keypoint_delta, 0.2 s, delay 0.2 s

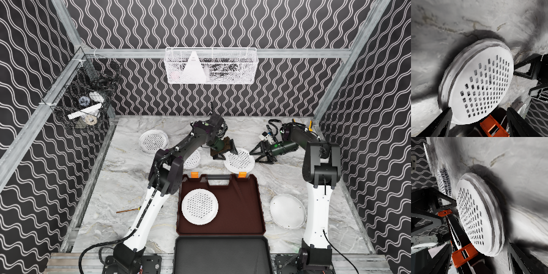R 236 836 568, -84 54 -2, 54 84 0, 70. L 116 824 570, 63 78 -3, 78 -63 0, 69. Camera 879, 0 77 64, 100 0 0

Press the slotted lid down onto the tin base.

R512495499496492504499501502 L480493497494513502479508501
